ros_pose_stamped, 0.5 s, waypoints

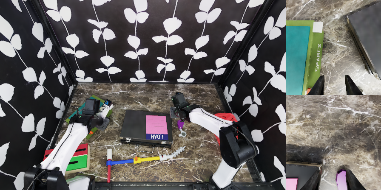R 412 -167 97, 57 -4 -82, 0 -100 5, 40. L 313 257 154, 51 -12 -85, -44 -89 -14, 35. Camera -114 51 893, 64 -1 -77, 0 -100 1
right_pose: {position: {x: 0.4116, y: -0.1667, z: 0.0967}, orientation: {x: 0.953, y: 0.006, z: 0.301, w: 0.025}}
right_gripper: {position: 0.0402}
left_pose: {position: {x: 0.3131, y: 0.2566, z: 0.1545}, orientation: {x: -0.932, y: 0.236, z: -0.274, w: 0.005}}
left_gripper: {position: 0.0355}

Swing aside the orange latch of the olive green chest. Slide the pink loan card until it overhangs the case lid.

right_pose: {position: {x: 0.4044, y: -0.1050, z: 0.0934}, orientation: {x: 0.990, y: -0.009, z: 0.140, w: 0.023}}
right_gripper: {position: 0.0161}
left_pose: {position: {x: 0.3038, y: 0.2921, z: 0.1383}, orientation: {x: -0.949, y: 0.265, z: -0.163, w: 0.059}}
left_gripper: {position: 0.0145}
